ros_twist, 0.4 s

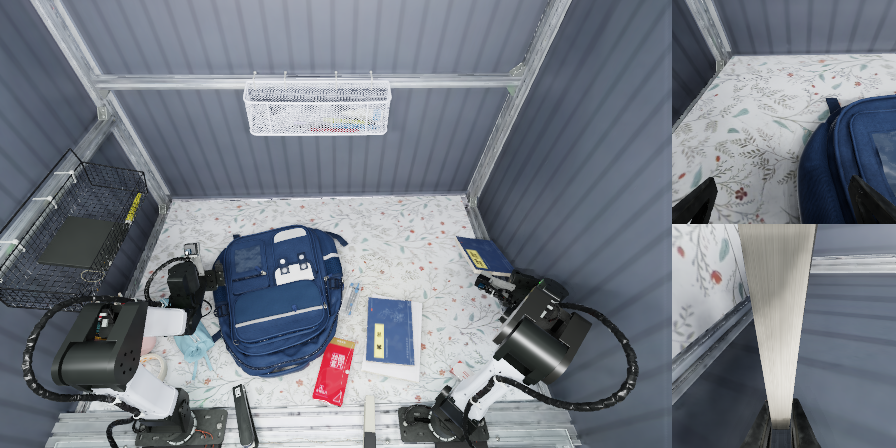R 351 -570 84, 88 -27 -40, 37 -13 92, 11. L 401 338 87, 89 20 -41, 17 -98 -11, 93. Camera -114 -67 903, 63 0 -78, -1 -100 -1

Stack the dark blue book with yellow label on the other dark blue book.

right_twist: {linear: {x: 0.000, y: 0.001, z: 0.002}, angular: {x: 0.00, y: 0.00, z: -0.01}}
right_gripper: {position: 0.000}
left_twist: {linear: {x: 0.000, y: 0.000, z: 0.000}, angular: {x: 0.00, y: 0.00, z: 0.00}}
left_gripper: {position: 0.093}
